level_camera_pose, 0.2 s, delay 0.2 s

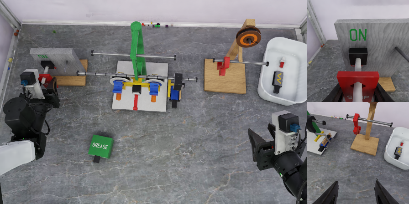R 273 601 133, -20 53 82, 97 0 23, 50. L -349 717 325, 0 28 96, 100 1 0, 44. Camera 817, 0 94 33, 100 0 0
R568650283480553582597500523050 L413679331500528596600501500044

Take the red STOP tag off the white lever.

L411682322499533594600500502037
